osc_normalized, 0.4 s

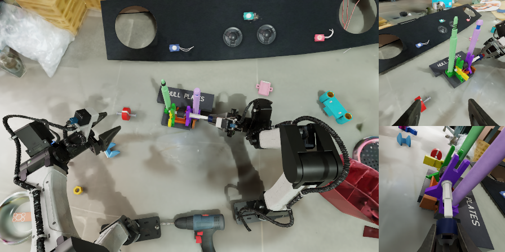R 345 -110 67, 41 88 -26, 86 -27 43, 24. L 327 220 225, 58 -74 -34, -79 -61 -1, 60. Camera 87 17 829, 30 -5 -95, -15 -99 0

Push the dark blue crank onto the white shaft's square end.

[-0.001, 0.001, -0.002, 0.000, 0.000, 0.000, 1.00, 0.000, 0.000, 0.000, 0.000, 0.000, 0.000, -0.28]
